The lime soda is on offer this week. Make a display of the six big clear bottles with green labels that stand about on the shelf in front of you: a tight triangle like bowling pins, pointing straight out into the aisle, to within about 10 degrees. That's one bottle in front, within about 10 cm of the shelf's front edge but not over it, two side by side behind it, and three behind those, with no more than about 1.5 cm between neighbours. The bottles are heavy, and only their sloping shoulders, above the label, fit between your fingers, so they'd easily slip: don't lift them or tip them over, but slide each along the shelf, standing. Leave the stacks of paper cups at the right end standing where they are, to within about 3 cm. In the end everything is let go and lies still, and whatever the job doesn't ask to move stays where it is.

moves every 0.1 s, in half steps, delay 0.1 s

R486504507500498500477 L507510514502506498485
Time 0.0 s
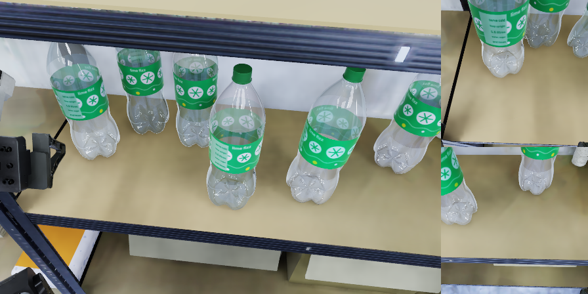C546 R587585293505555583600501494092 L434587327508556582600498492093

R473508514502496498477 L514522525506510498485
R452518528502490498490 L525540542506518494493
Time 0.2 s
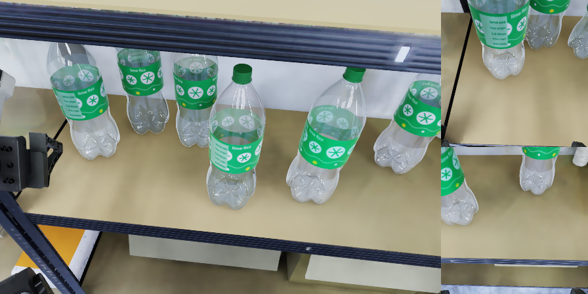C546 R586585294505554584600502493075 L434588329509555583600499490081

R440528534502484494500 L534552550505520490500
R455524521499482492500 L525540534501512488500
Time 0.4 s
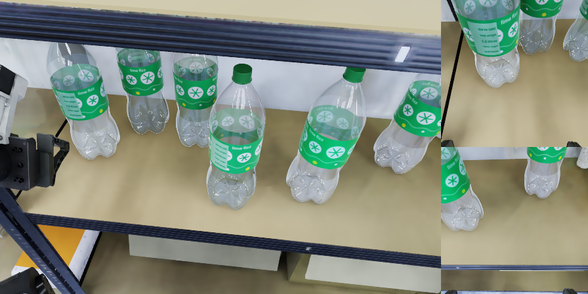C546 R582586297504553585600504492070 L436590333514552585599500484078

R456530523497476490500 L526542530499512486500
R442530536500470494500 L529538540503514490500
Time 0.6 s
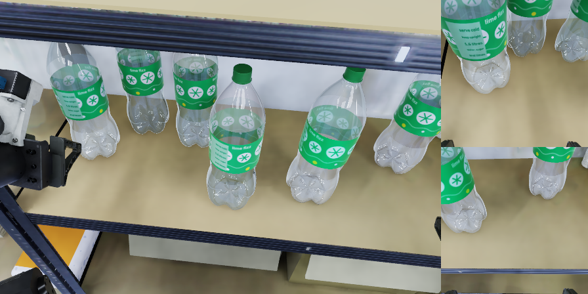C546 R579588300504553585600502494070 L438594336519550584598498480078

R447530540500476496500 L533542538501516490500
R451534544500474496500 L539550535499516488500
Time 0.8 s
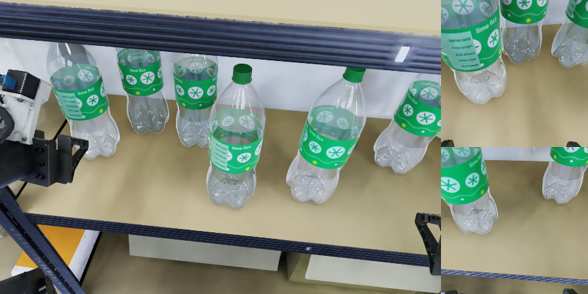C546 R575590303499551586600503500070 L440596340523548585597498475078

R450538552500468494500 L541548539503516488500
R447536538495462492500 L534540528499514488500
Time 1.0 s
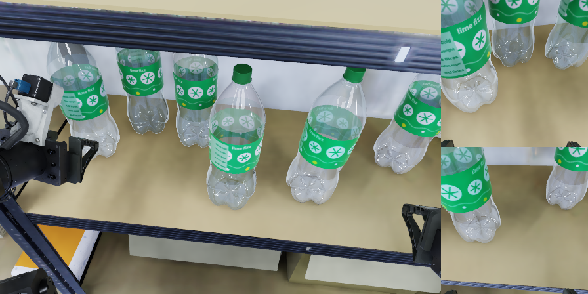C546 R574592308500549587600503498070 L442599344528545585595498470078

R439542541494452494500 L536546523497514488500
R446538552500454498500 L542540531503516490500
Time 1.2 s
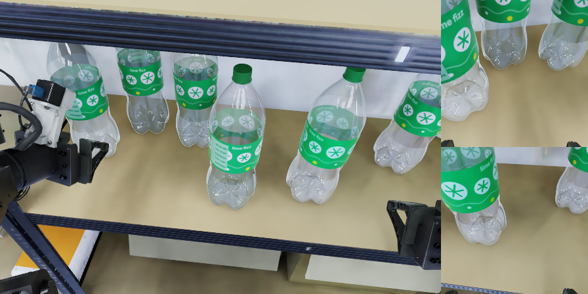C546 R571595312494549587600502506070 L445603347532544584594496466078

R459532537498464498500 L537534519499514490500
R456538533498456500500 L537540515495512488500
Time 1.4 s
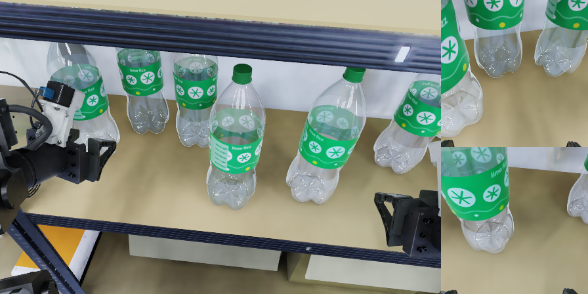C546 R569598317489549586599502512070 L447606350536542583593496462078

R461534547504456502500 L542534523503514490500
R468548552504452504500 L548538527505516490500
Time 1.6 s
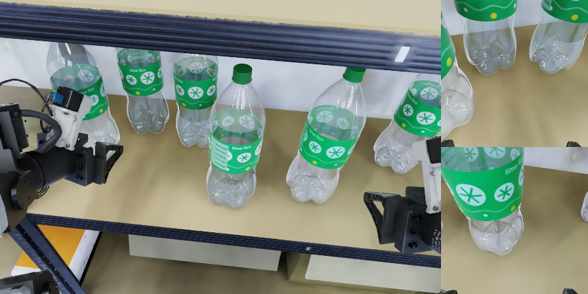C546 R567600321483548586598502519070 L450609352539541583591495460078

R463558549502446504500 L548548523499516490500
R469554538506444506500 L548546521499514490500
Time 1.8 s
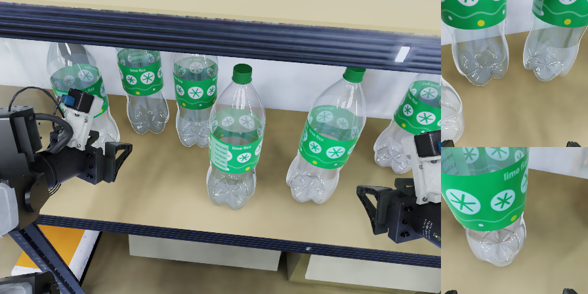C546 R567604327476547585596502526070 L453611355543538582589495455078

R470550530508444505500 L546540521501514492500
R472546522511446507500 L545540519503512492500
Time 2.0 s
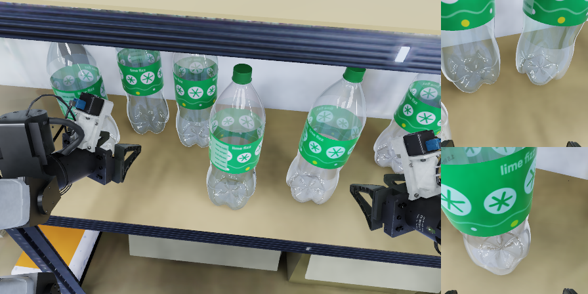C546 R567609331467545583593503536070 L457614358547535581587496452078

R473542516513448509500 L543540519503510492500
R477538510513452509500 L543542517501510492500
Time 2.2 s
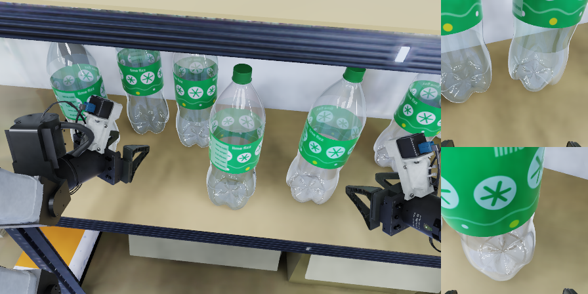C546 R567613335458543580589503546070 L460616361550531581585497448078

R480538505515454511500 L541542517501508492500
R482530505519456511500 L542540521503510492500
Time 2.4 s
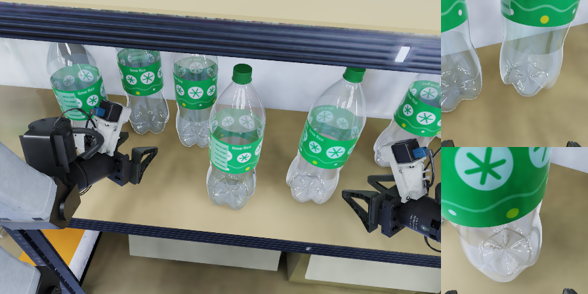C546 R567618337449541576584505554070 L464619362554528580583497445078

R484532503519458511500 L544540525505510492500
R486526505523462510500 L547536535507514491500
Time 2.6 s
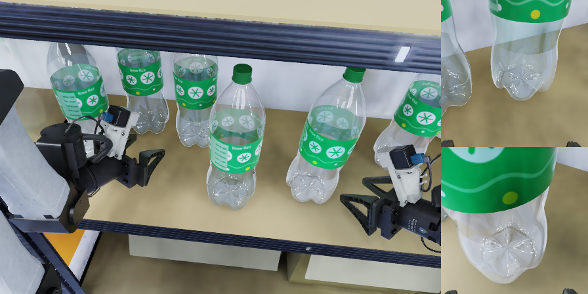C546 R567623337442538572579506561070 L467622364556525579582497442078

R491516511525466510500 L547526547509518491500
R495506512523472508500 L541518543509518491500
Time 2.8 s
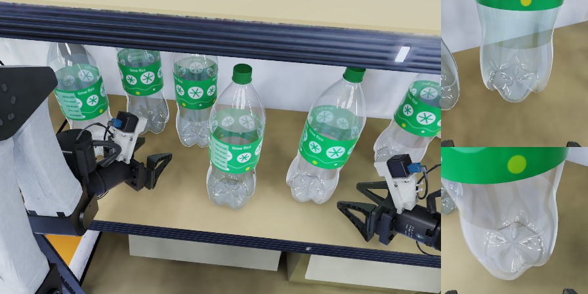C546 R566627337435534568574507567070 L471626366559522577580498440078

R497490512520478505500 L535506538507520491500
R497480510518486503500 L528498532505520492500
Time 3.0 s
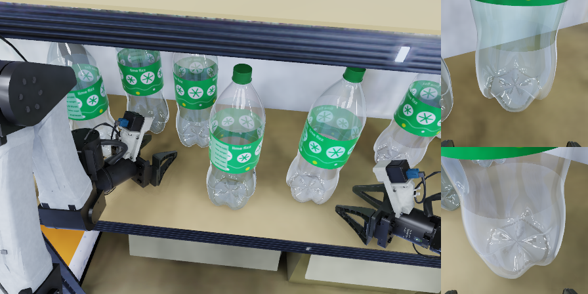C546 R566629338431531566570507571070 L473628370562520576578498437078

R499478510516490501500 L524492530506520494500
R501484508510492501500 L520494525504518494500
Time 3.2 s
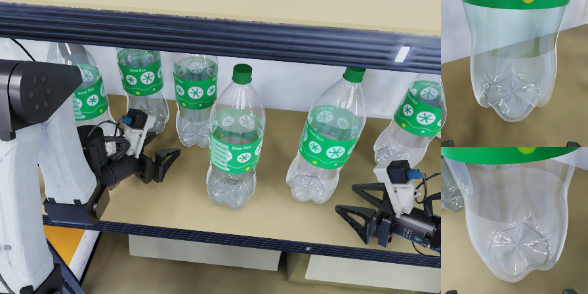C546 R565628338429529565569505573070 L475628373566517573575498434078

R501488508508494501500 L518498521504518496500
R503488510508494501500 L515498519502516496500
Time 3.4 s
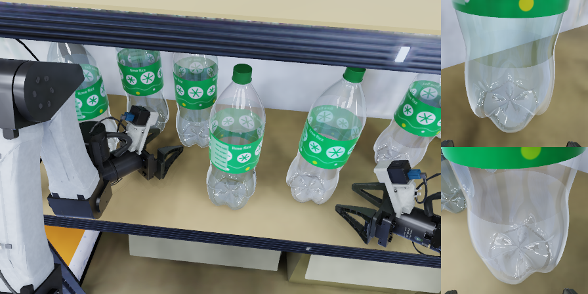C546 R565628338429528564568504573070 L476627375569516571572498431078

R503490508506496502500 L511500519502514496500
R500492506 L508498522504512496500
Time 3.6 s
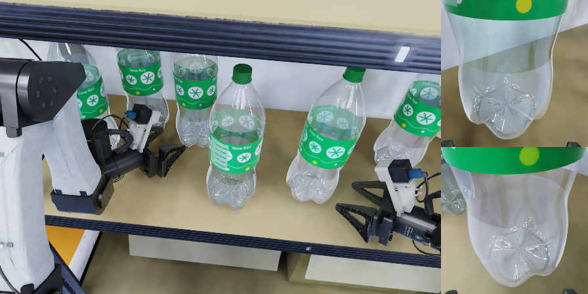C546 R565627339428527564567503574070 L478628376571515568569498428078

R500496502 L505498520504510498500
L503498514502508498500
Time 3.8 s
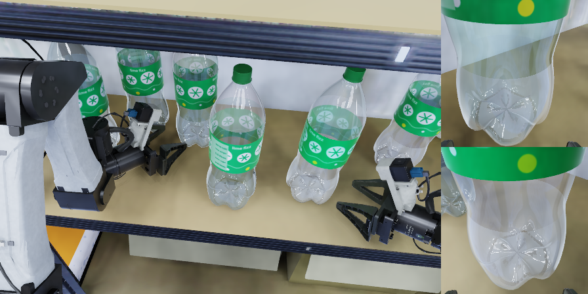C546 R565627339427526564566503575070 L478628377573514567568498426078

L501498510
L499500508
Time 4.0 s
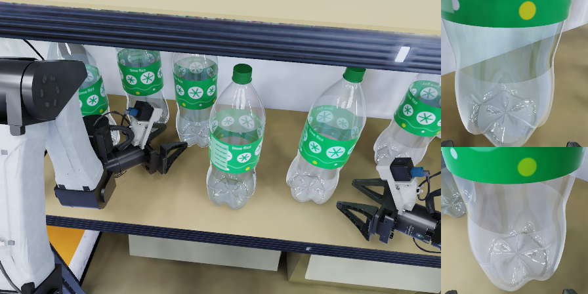C546 R565626339427525564566503575070 L479627378574514566567498425078

L499500508
L499500508
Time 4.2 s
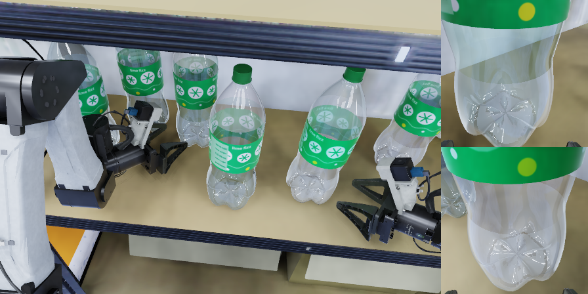C546 R565626339427525564566503575070 L479627378575513565566498425078

L499500508
L498500506
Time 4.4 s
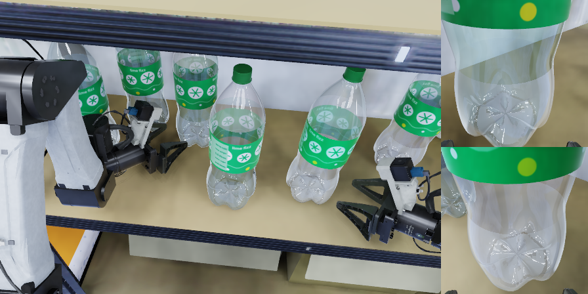C546 R565626339427525564566503575070 L479627378575513565566498425078

hold
hold
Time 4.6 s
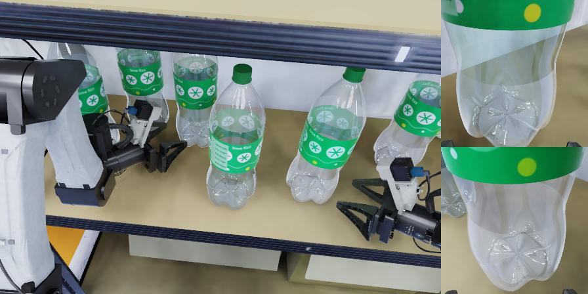C546 R565626339427525564566503575070 L478627378575513565566498424078

hold
hold
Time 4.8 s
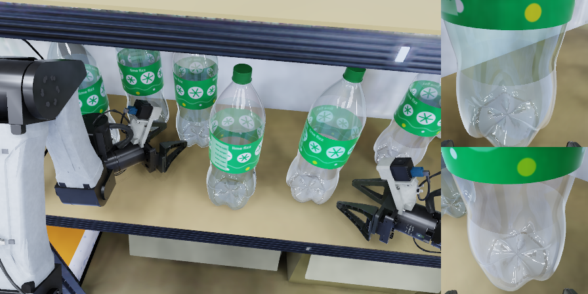C546 R565626339427525564566503575070 L479627379575513565565498424078

L515510515500498500500
L530518528502496498500
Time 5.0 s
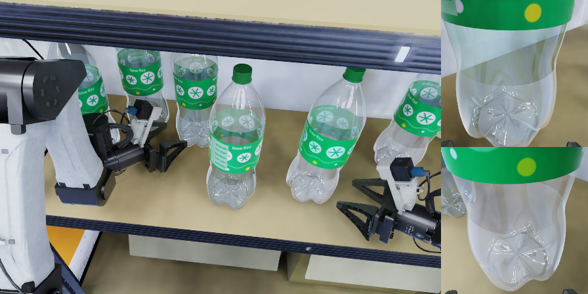C546 R565626339427525564566503575070 L479627379575513565565498424078

L536518533
L542510529502498498500
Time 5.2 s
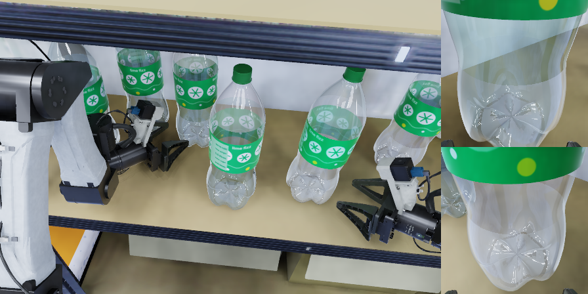C546 R565626339427525564566503575070 L480630381575513565565498424078

L534500524
L530498520
